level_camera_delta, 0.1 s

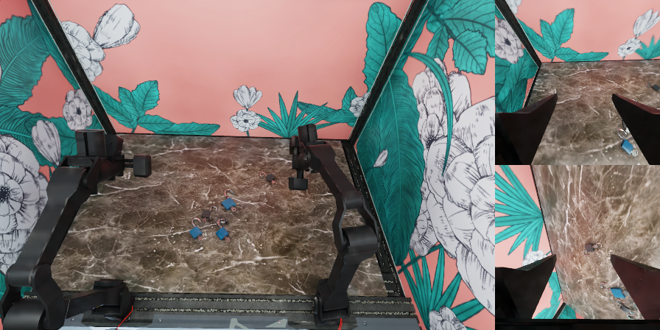R 179 722 596, -15 84 52, -4 52 -85, 86. L -349 591 503, 4 62 78, 100 0 -6, 86. Camera 876, 2 77 64, 100 -2 0

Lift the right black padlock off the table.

R489520509491521515500 L500500500500500500500
